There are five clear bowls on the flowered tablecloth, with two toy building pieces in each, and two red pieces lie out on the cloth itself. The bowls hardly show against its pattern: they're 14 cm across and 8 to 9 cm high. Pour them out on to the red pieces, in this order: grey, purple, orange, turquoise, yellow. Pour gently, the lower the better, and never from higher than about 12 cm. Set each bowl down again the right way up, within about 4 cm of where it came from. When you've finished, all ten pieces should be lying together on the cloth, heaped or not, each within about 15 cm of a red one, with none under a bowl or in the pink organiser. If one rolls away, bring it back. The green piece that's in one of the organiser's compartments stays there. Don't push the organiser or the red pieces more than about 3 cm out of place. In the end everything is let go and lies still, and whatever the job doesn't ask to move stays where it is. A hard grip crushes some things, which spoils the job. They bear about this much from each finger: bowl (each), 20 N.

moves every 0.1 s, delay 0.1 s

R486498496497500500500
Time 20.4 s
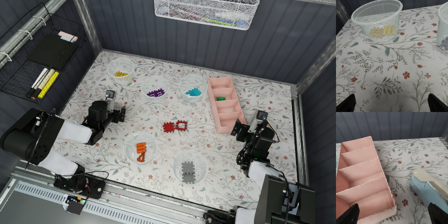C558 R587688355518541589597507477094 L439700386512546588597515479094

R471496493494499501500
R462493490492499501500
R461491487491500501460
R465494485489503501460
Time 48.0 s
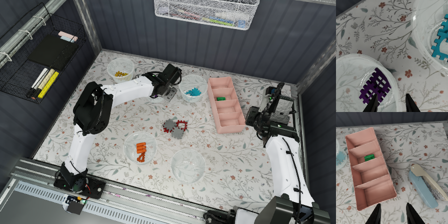C558 R587669355511570570597508477035 L500697404510581558580528447036

L504511500499502498500
L503509499499502498500
L502510498
L501510498
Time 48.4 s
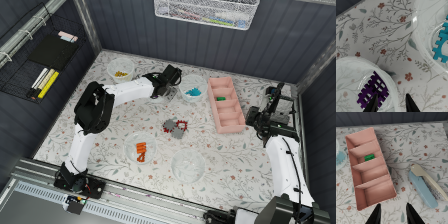C558 R587669355511570570597508477035 L501698405511580559580528447036

L501510497
L500509497
L501506498
L501504499499500500472
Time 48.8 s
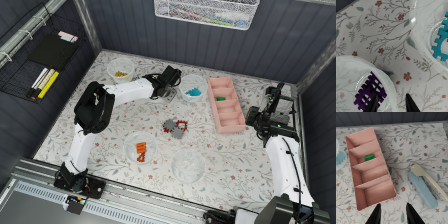C558 R587669355511570570597508477035 L501700405512581558580527446036

L501502500500500500472
L500501500500500500486
hold
hold
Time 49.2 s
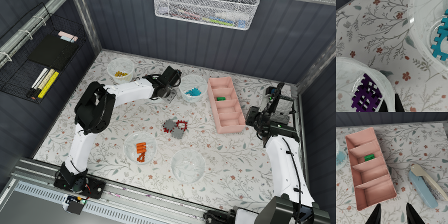C558 R587669355511570570597508477035 L501701405512581558580527445009

hold
L500494500
L500488499
L500477499
L500466499
L501454500
L501447500
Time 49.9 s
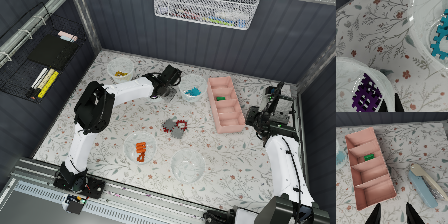C558 R587669355511570570597508477035 L501699404512582557579527445008

L500456498
L497467496
L496476495
L497477496
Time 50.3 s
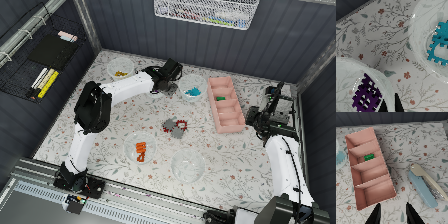C558 R587669355511570570597508477035 L502693405512582557579527445008

L499475498
L500474499502500498500
L501475500503500497500
L502477501503500497500
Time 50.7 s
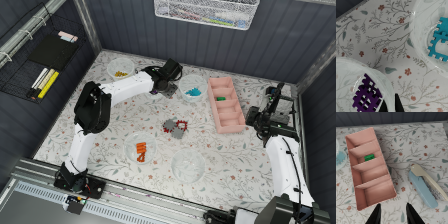C558 R587669355511570570597508477035 L501691404510583555579527445008

L501486500502500498500
L501496500
L501505499
L500507499
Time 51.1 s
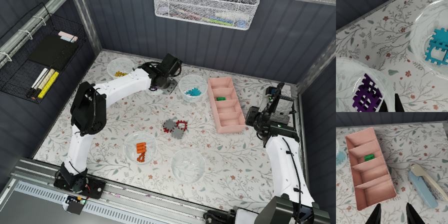C558 R587669355511570570597508477035 L501685405513580558580526446008

L501506500
L500506500
L501506500
L501506500
L500506500
L500505501
L500506501
L505501492496499493500
L509496483492498486500
L512490474489497480500
